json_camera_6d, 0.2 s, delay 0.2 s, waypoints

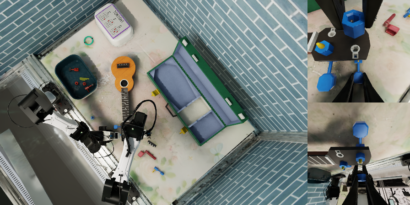R -152 166 1157, -41 13 90, 7 99 -11, 16. L -208 181 1237, 74 6 67, 3 99 -12, 21. Camera 1269, 0 -13 -99
{"right": {"position": [-0.152, 0.166, 1.157], "rotation": [0.909, -0.015, 0.417, 0.069, 0.991, -0.113], "gripper": 0.016}, "left": {"position": [-0.208, 0.181, 1.237], "rotation": [0.676, -0.111, -0.729, 0.031, 0.992, -0.123], "gripper": 0.021}}

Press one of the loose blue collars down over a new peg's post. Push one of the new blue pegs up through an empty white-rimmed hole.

{"right": {"position": [-0.157, 0.165, 1.160], "rotation": [0.910, -0.010, 0.415, 0.064, 0.991, -0.116], "gripper": 0.000}, "left": {"position": [-0.208, 0.177, 1.219], "rotation": [0.676, -0.108, -0.729, 0.033, 0.993, -0.117], "gripper": 0.000}}
